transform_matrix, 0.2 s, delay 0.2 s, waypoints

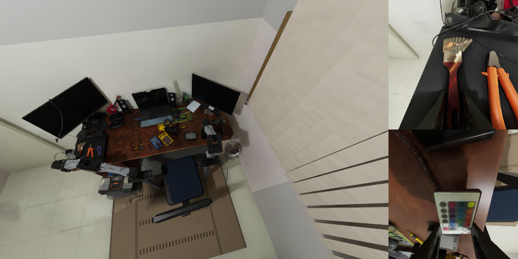R 238 -314 43, 15 7 -99, -98 12 -14, 52. L 271 822 58, 77 11 -62, 17 -98 3, 32. Camera -348 -103 1239, 50 -10 -86, -21 -98 -1
right matrix: -0.109 -0.983 0.146 0.238 -0.990 0.120 0.071 -0.314 -0.088 -0.137 -0.987 0.043; gripper: 0.052
left matrix: 0.612 0.171 0.772 0.271 0.131 -0.985 0.115 0.822 0.780 0.031 -0.625 0.058; gripper: 0.032

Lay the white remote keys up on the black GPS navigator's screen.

right matrix: -0.102 -0.977 0.187 0.258 -0.990 0.117 0.075 -0.267 -0.095 -0.178 -0.979 0.083; gripper: 0.011
left matrix: 0.592 0.172 0.788 0.271 0.038 -0.982 0.185 0.824 0.805 -0.079 -0.588 0.124; gripper: 0.033
